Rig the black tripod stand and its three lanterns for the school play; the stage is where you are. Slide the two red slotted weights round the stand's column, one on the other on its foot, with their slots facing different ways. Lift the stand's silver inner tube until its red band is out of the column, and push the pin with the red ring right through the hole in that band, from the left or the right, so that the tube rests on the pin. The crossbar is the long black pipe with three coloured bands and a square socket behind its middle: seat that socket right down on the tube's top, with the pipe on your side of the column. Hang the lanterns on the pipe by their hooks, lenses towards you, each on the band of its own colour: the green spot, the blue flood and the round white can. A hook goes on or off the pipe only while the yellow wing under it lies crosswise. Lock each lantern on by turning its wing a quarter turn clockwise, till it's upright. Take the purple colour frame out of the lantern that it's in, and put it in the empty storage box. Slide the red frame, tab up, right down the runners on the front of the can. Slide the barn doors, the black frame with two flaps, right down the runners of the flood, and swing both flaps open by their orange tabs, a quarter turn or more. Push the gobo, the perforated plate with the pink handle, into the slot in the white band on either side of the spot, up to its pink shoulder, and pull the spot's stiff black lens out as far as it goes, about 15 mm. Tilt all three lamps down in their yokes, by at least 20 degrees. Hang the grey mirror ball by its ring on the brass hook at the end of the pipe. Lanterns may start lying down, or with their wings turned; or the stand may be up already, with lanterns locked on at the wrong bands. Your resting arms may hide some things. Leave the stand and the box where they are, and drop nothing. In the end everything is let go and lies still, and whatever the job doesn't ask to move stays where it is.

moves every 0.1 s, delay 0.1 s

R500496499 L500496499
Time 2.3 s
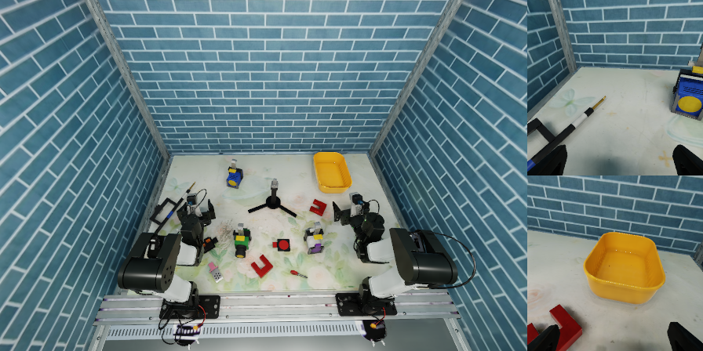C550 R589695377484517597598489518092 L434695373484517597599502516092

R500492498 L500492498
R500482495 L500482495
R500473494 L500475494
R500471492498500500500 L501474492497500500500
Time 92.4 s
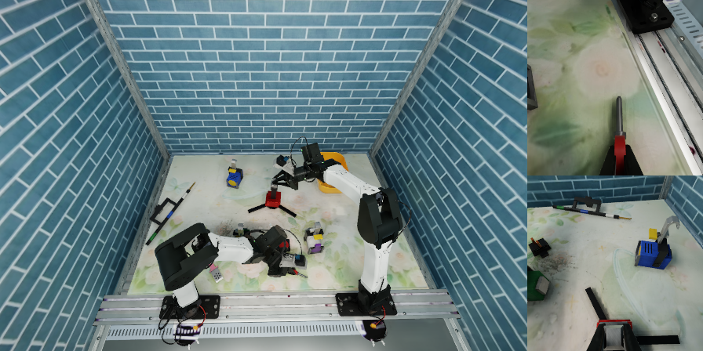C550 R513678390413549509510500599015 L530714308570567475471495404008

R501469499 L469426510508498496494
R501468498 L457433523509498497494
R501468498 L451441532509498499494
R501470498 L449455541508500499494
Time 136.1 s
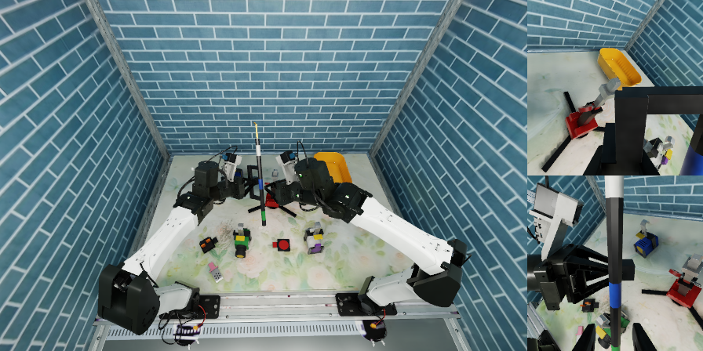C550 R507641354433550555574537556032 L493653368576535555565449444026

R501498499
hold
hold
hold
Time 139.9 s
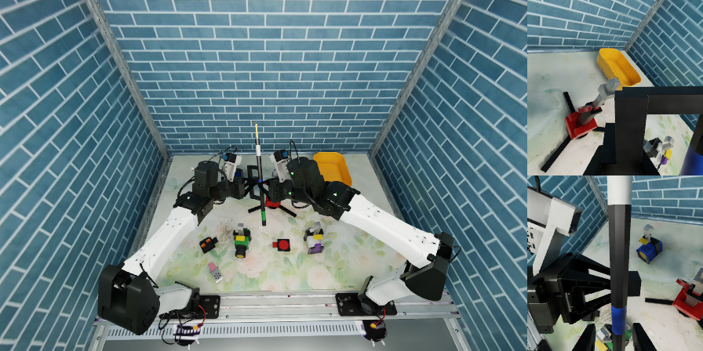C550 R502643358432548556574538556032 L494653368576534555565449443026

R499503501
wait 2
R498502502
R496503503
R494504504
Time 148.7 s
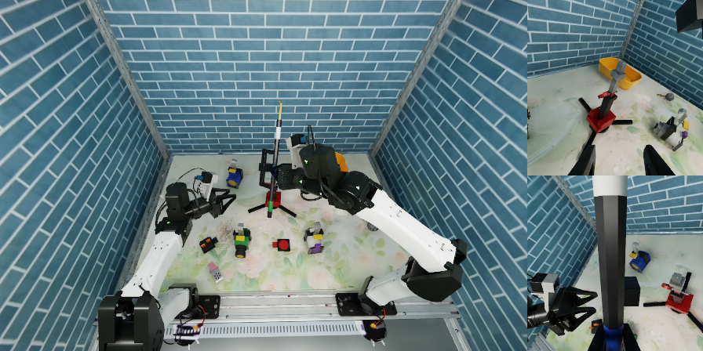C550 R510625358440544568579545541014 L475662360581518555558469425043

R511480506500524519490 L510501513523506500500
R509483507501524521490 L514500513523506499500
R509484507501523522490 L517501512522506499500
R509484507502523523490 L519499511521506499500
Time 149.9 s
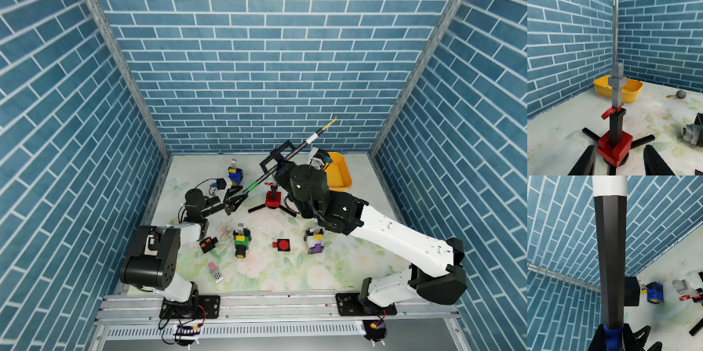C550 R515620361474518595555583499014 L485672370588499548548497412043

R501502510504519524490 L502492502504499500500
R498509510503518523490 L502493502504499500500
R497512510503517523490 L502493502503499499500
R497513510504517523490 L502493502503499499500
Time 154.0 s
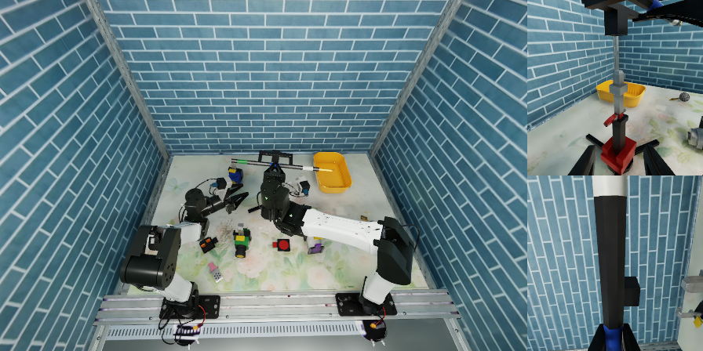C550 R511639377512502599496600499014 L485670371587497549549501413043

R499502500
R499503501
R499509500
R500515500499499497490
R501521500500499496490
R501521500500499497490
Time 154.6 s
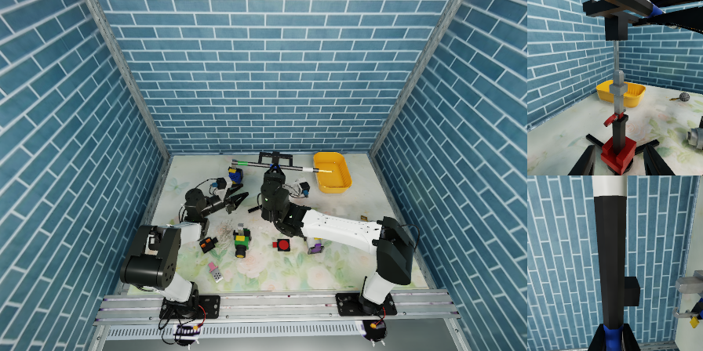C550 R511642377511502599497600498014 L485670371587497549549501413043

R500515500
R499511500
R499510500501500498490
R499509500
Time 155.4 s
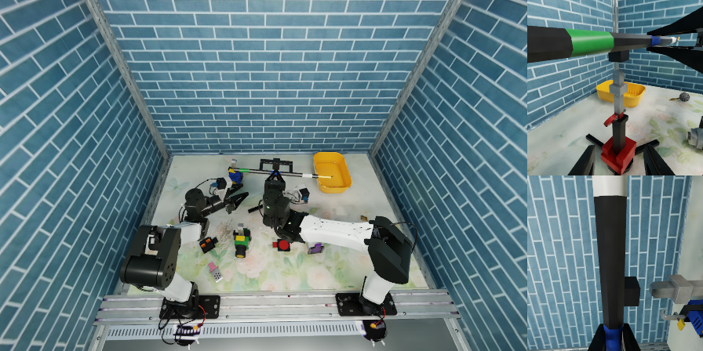C550 R512649376511502599498600499014 L485670371587497549549501413043

R498510501
R499509500
R499507500
R499504500
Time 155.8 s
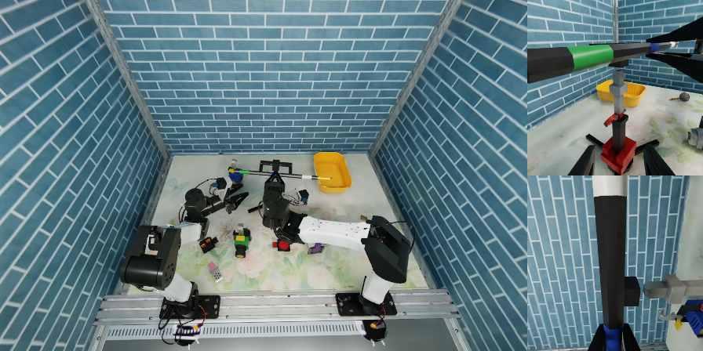C550 R512651376511501599498600499014 L485670371587497549549501413043

R499502500
R499503500
R499503500
R499503500
R499503500
R499503500
R499503500
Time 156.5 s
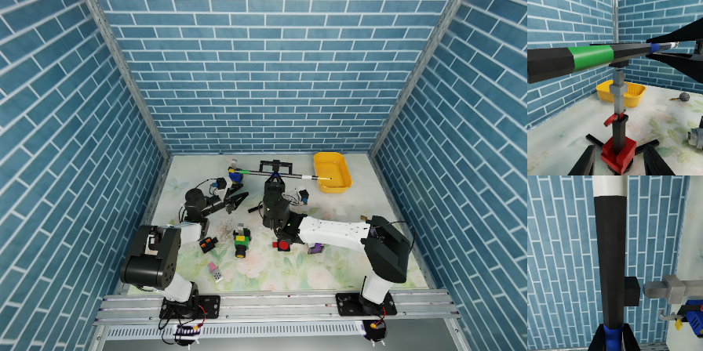C550 R512651376511501599498600499014 L485670371587497549549501413043

R499503500
R499502500
hold
hold
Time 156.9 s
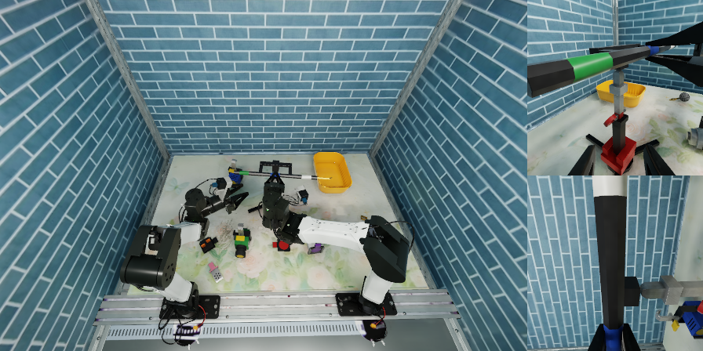C550 R512652377511502599500600498014 L485670371587497549549501413043

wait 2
R499499502
R498499503500500501490
R498499503
R498498503
R499495502
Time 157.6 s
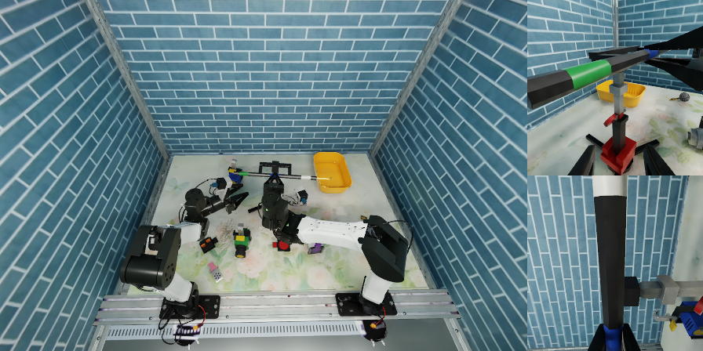C550 R511653377511502599501600498014 L485670371587497549549501413043

R500494502
R500494502
R500494502
R500494502
R500494502
R500494502
R500494502
R499494501
R499496501
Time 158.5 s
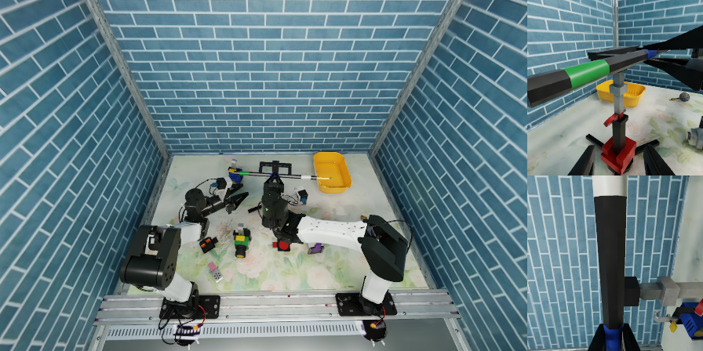C550 R512653377511502599501600498014 L485670371587497549549501413043

R499498500
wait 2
R499502500
R499504500
R499507500
R499509500
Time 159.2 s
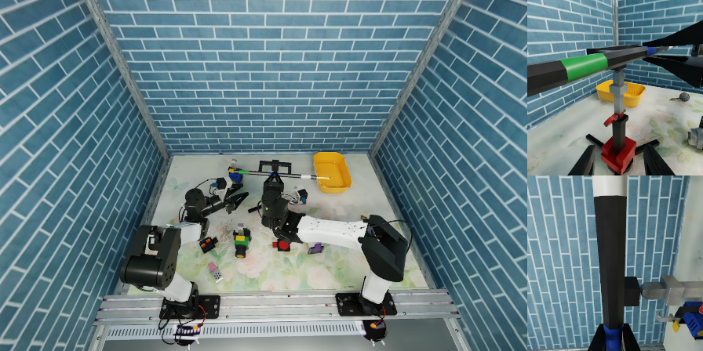C550 R511652377511502599500600498014 L485670371587497549549501413043

R500511500
R501511499
R501513499
R501515499
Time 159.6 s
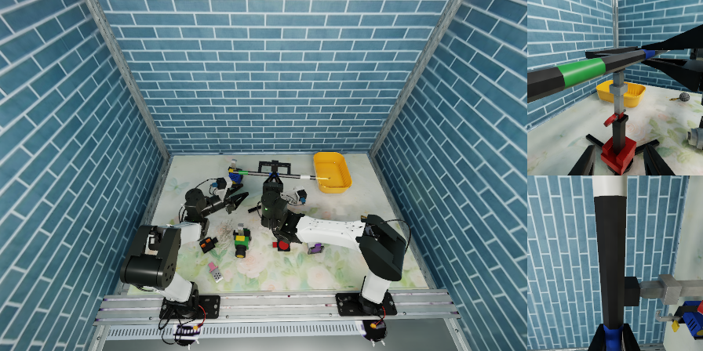C550 R511653378511501599499600499014 L485670371587497549549501413043

R501514499
R501513499
R501513499
R501514499
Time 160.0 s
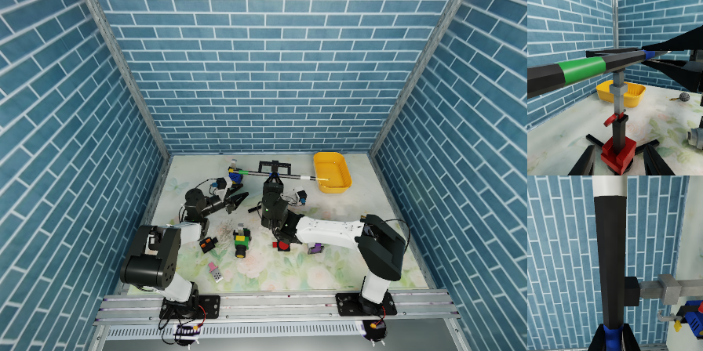C550 R511653378511501599498600500014 L485670371587497549549501413043

R501514499
R501513499
R501513499
R501514499498499498490
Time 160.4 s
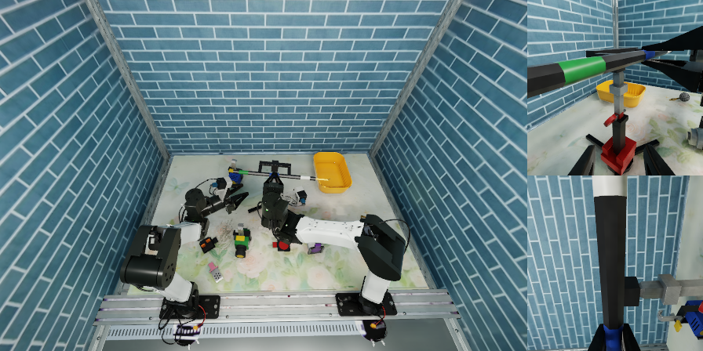C550 R511653378511500599497600500014 L485670371587497549549501413043

R501513499
R501514499498499498490
R501513499498499498490
R501514499498499497490
R500514499498499497490
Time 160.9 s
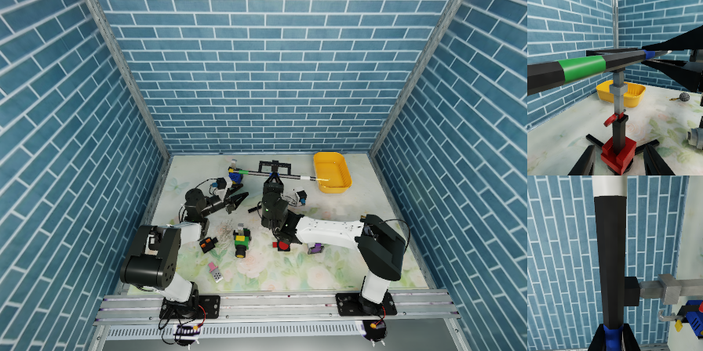C550 R511653378512500599496600500014 L485670371587497549549501413043

R501514499498499497490
R501514499498499497490
R501514499498499497490
R500514499498499497490
R500514499498499497490
R500514499497499497490
R500514499497499496490
R500514499497499496490
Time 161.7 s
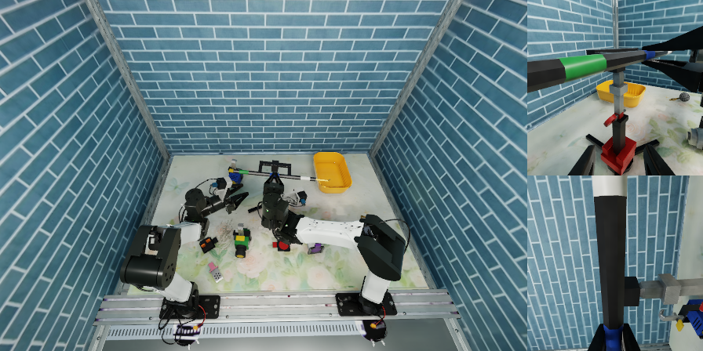C550 R511653378511500599495600501014 L485670371587497549549501413043

R500514499497499495490
R500514499497499495490
R500514499497499496490
R500514499497499496490
R500514499497499495490
R500514499497499495490
R500514499497499495490
R500514499497499495490
R500514499497499495490
R500514499497499495490
R500514499497499495490
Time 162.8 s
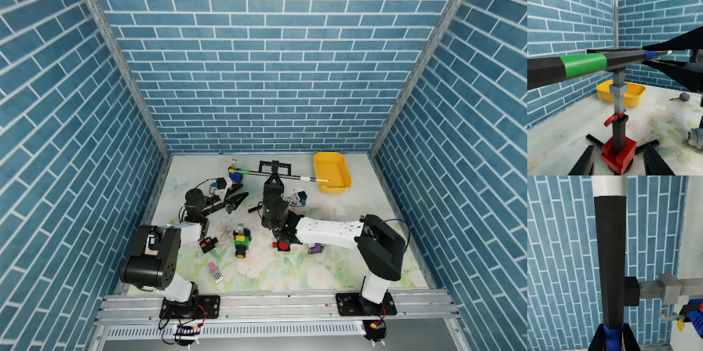C550 R511653378511500599494600501014 L485670371587497549549501413043

R500513499497499495490
R499512500497499495490
R499512500497499495490
R499512500497499495490
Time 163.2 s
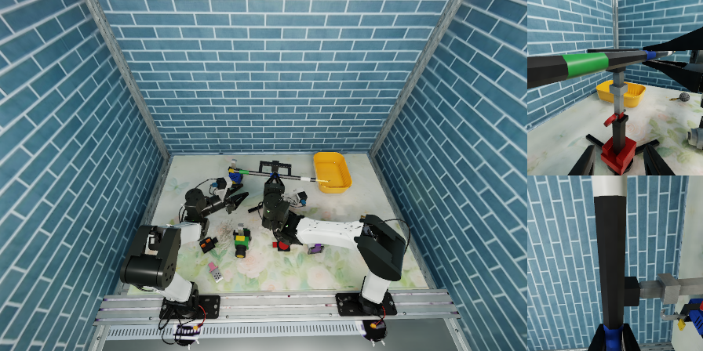C550 R511653377511499599493600501014 L485670371587497549549501413043

R499512500497499495490
R499512500497499495490
R499513500497499494490
R499514500497500494490
R499514500497500494490
R499513500497500494490
R499513500497500494490
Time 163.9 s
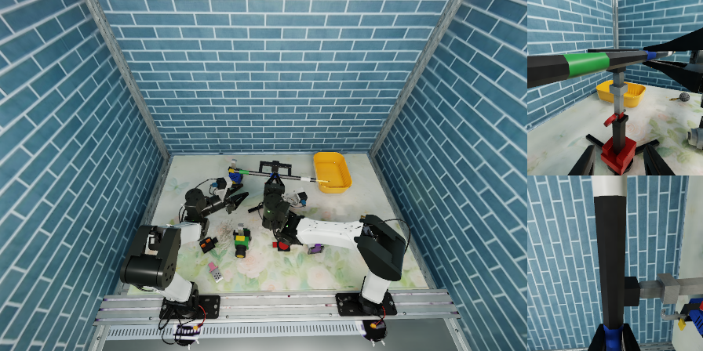C550 R512654377511499599493600501014 L485670371587497549549501413043

R499513500497500494490
R499513500496500494490
R499513500496500494490
R499513500496500494490
R499513500497500494490
R499513500497500494490
R499513500497500494490
R499513500497500494490
R499513500497500494490
R499513500497500494490
R499513500497500494490
R499513500497500494490
R499513500497500494490
R499513500497500494490
R499513500497500494490
R499513500497500494490
R499513500497500494490
R499513500497500494490
R499513500497500494490
R499513500497500494490
R499509500497500494490
R499506500497500494490
R499502500497500494490
R499499500497500494490
R498493501498499496490
R498487502
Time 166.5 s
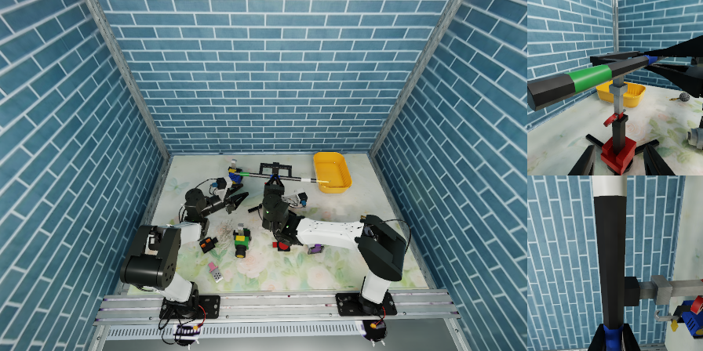C550 R512656377511502599500600497014 L485670371587497549549501413043

R499475501503500505490
R499471501503500506490
R499471501504500506490
R500471501504500506490
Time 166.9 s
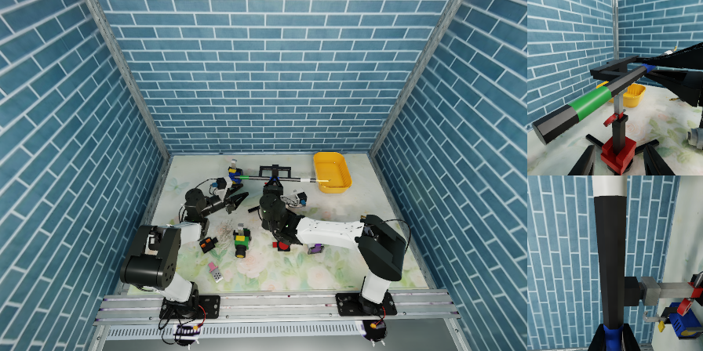C550 R512658377511505599504600495014 L485670371587497549549501413043

R500472501504499506490
R500472501504499506490
R500471500505499506490
R500472500505499506490
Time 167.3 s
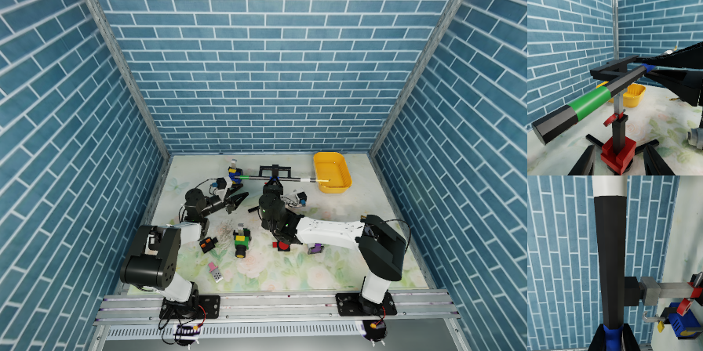C550 R512658377512505599504600494014 L485670371587497549549501413043

R500472501505499506490
R500472500505499506490
R500472500505499506490
R500472501505499506490
R500472501505499506490
R500472500505499506490
R500472500505499506490
R500500500500500500490
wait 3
R500491500502500502490
R500477501504499505490
R500470501505499507490
R500471501505499506490
R500472501505499506490
R500472501505499506490
R500472501505499506490
R500472501505499506490
R500472501505499506490
R500472501505499506490
R500473501504499506490
R500474500504499507490
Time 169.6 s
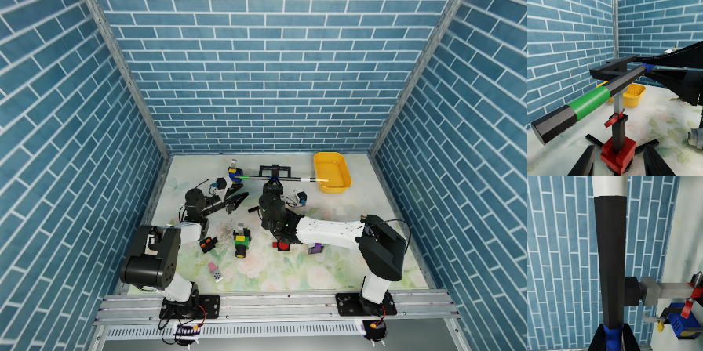C550 R511657377512505599505600494014 L485670371587497549549501413043

R500476499504500507490
R500477499505500507490
R501477499505500507490
R501477499505500508490
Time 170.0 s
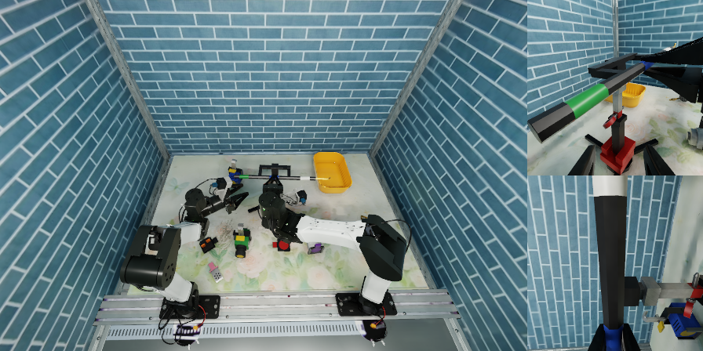C550 R511657378511506599506600494014 L485670371587497549549501413043

R501477499505500508490
R501477498505500508490
R501477498505500508490
R501477499505500508490
R501477499505500508490
R501478499505500508490
R501478498505500508490
R500500500500500500490
hold
hold
hold
R500493500501500502490
R500482499504500506490
R501477498505500508490
R501477498505500508490
R501477499505500508490
R501478499505500508490
R501478498505500508490
R501478498505500508490
R501478498505500508490
R501477498505500508490
R501478499505500508490
R501478499505500507490
R501478499505500507490
R501478498505500508490
R501478498505500507490
R501478498505500508490
R501478498505500508490
R500500500500500500490
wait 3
R500496500501500501490
R500491499502500503490
R500489499502500504490
R500489499502500504490
R501489499502500504490
R500489499502500504490
R500489499502500504490
R500489499502500504490
R501489499502500504490
R501489499502500504490
R500489499502500504490
R500489499502500504490
R501489499502500504490
R501489499502500504490
R500489499502500504490
R500489499502500504490
R500489499502500504490
R500487500503500505490
R500484500504501506490
R499482501504501507490
R499480502505501508490
R499480501505501508490
R499480501505501508490
R500480501505501508490
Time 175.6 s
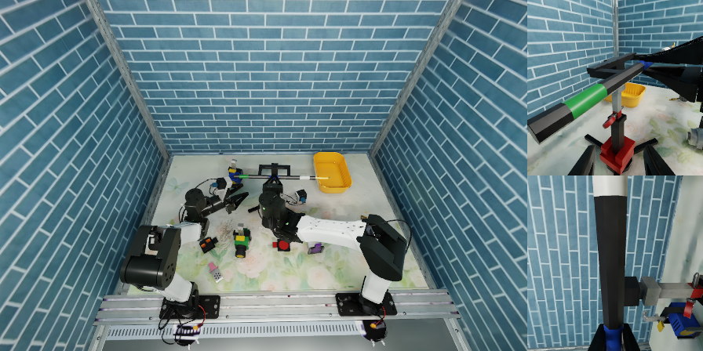C550 R511657378510506599507600493014 L485670371587497549549501413043

R499481501505501508490
R499481501505501508490
R500480501505501508490
R500480500505501508490
R500481501505501508490
R500481500505501508490
R500480500505501508490
R500481501505501508490
R500480501505501508490
R500481501505501508490
R499481500505501508490
R500481500505501508490
R500481500505501508490
R500481501505501508490
R500481501505501508490
R500481500505501508490
R500481500505501508490
R500481500505501508490
R500481500505501508490
R500481500505501508490
R500481501505501508490
R500481501505501508490
R500481500505501508490
R500482500505502508490
R500482500505502508490
R500482500505502508490
R500482500505502508490
R500482500505502508490
R500482500505502508490
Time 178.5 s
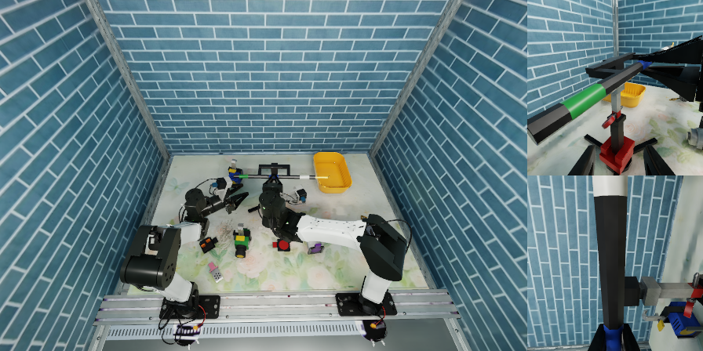C550 R511657378509506599507600493014 L485670371587497549549501413043

R501482500505502508490
R502488500503501506490
R503524499496500494490
R499555500490500484490
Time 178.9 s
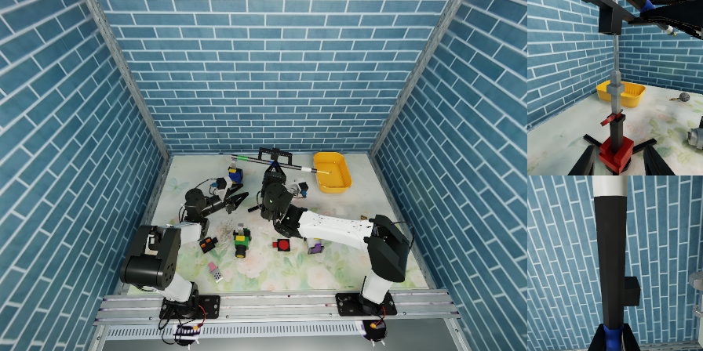C550 R511637379512494599483598508014 L485670371587497549549501413043

R495569502487499480490
R494572502486499478490
R494574503485499477490
R493574503485499476490
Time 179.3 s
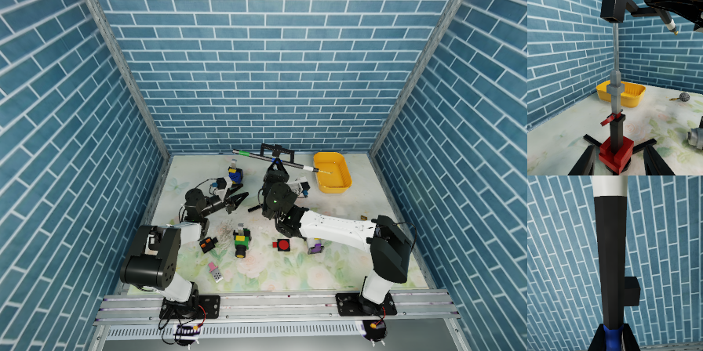C550 R512635378513491599478597511014 L485670371587497549549501413043

R493574503485499476490
R493574503484499476490
R493575503484499476490
R493575503484499475490
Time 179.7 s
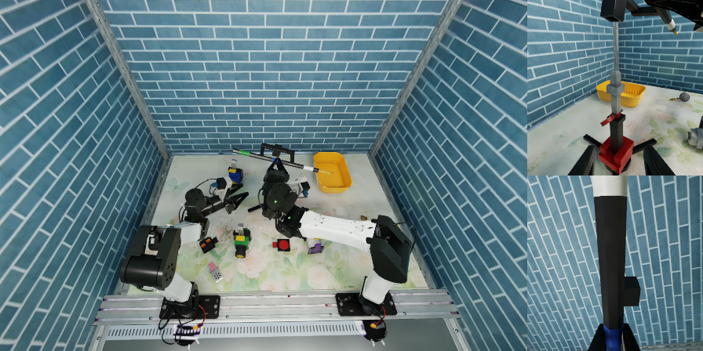C550 R512634378513491599478597512014 L485670371587497549549501413043

R493575503484499475490
R493575503484499475490
R493575503484499475490
R493575503484499475490
R493571503485499477490
R494562502487499480490
R497548501490499485490
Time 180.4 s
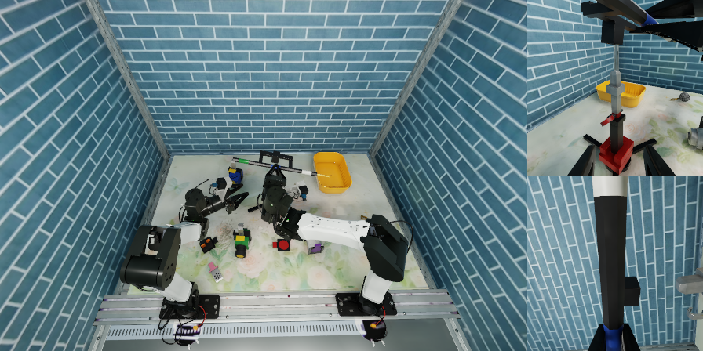C550 R511644379512496599487599506014 L485670371587497549549501413043

R500536500492499488490
R500534500493499490490
R499535499493499490490
R499532499493499490490
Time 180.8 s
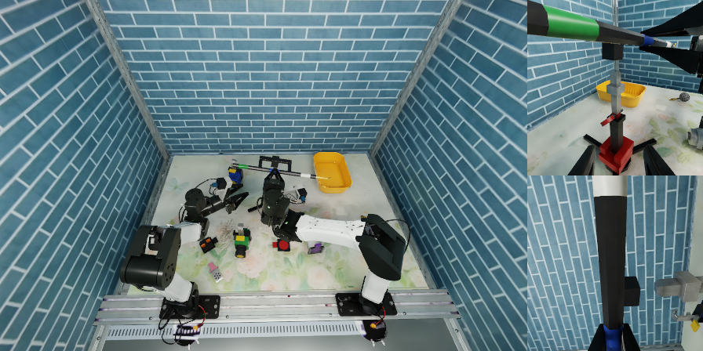C550 R511649379512497599491599504014 L485670371587497549549501413043

R499530499493499490490
R500527500494499491490
R500526500494499491490
R500527500494499490490
